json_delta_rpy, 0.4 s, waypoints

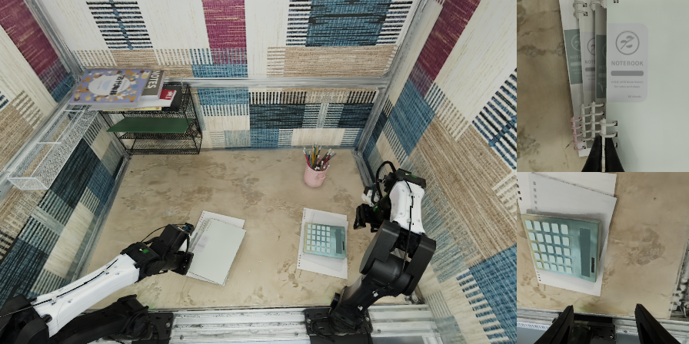R 250 -421 143, 1 17 -99, -13 -98 -17, 60. L 186 183 61, 33 -16 -93, -36 -93 3, 5. Camera -116 -61 905, 63 -1 -78, -2 -100 0

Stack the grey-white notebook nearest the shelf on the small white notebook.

{"left": {"position": {"x": 13.0, "y": 2.1, "z": -4.5}, "rotation": {"roll": 1.4, "pitch": -2.8, "yaw": 1.0}, "grip": 0.21}}
